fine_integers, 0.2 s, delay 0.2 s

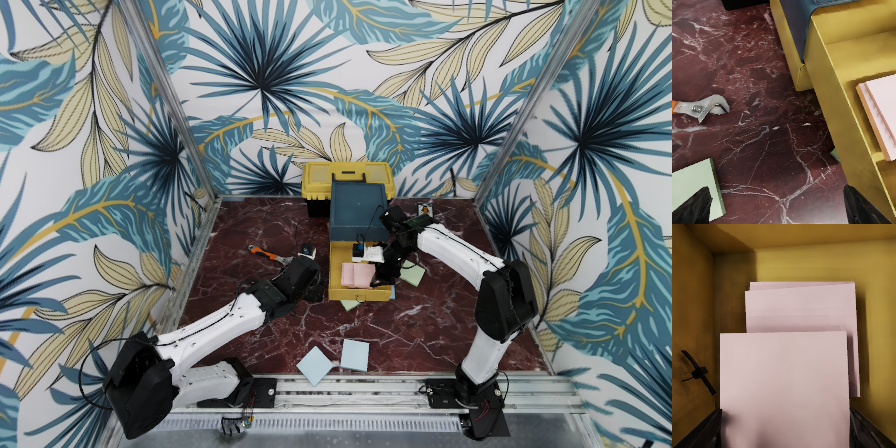R 298 -67 125, -5 45 -89, 100 -3 -7, 75. L 271 127 140, 67 -19 -72, -27 -96 1, 82. Camera -131 63 877, 64 -2 -77, 0 -100 2
29783,-6686,12548,-19797,-18967,-3897,7456,27080,12749,14010,27870,-3781,11306,8217

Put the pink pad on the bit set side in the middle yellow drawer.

30848,-6144,12459,-19853,-19158,-4657,5634,27576,13252,15057,27839,-3371,12083,8150
